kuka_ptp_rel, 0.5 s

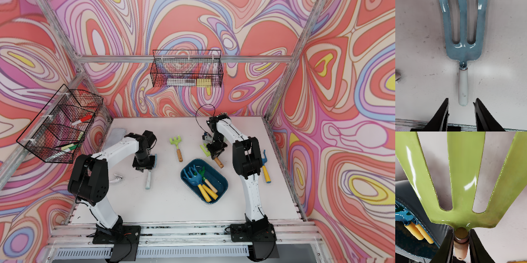R joints 19 130 112 -83 -8 -17, 368 -156 76, -23 8 -97, 54 -82 -19, 22. L joints -19 102 73 -64 -3 -20, 289 213 78, -5 6 -100, 1 -100 -6, 37. Camera -126 -54 899, 64 -1 -77, -1 -100 0

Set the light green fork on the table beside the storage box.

R: PTP_REL {A1 0.03, A2 4.40, A3 -2.48, A4 6.49, A5 -0.71, A6 1.26}
R: GRIP(7.9)
L: GRIP(37.3)
